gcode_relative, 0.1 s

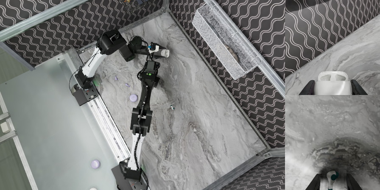R 375 131 14, 28 20 -94, 59 -81 0, 35. L 518 235 82, 80 -60 -5, -59 -76 -29, 49. Camera 84 -261 1238, 15 26 -95, 87 -50 0

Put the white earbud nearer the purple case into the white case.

T1 G91 G1 X0.0 Y0.3 Z0.0 A-0.2 B-0.1 C0.2 S36.4
T2 G91 G1 X0.0 Y0.0 Z0.0 A0.0 B0.0 C0.0 S5.6
